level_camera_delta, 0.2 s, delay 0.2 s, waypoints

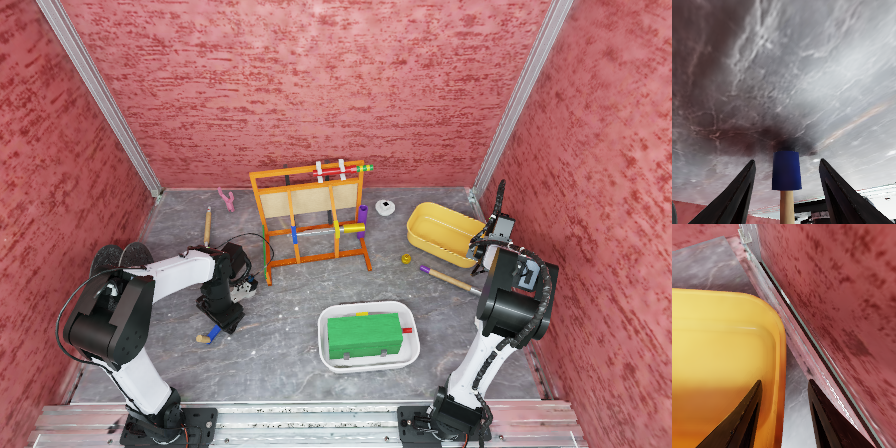R 449 829 571, 35 75 56, 88 -5 -48, 46. L -297 861 365, -11 98 -16, 78 -1 -62, 64. Camera 883, 0 77 63, 100 0 0

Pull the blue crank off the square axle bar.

R500480518512502504503 L500480505499499501502
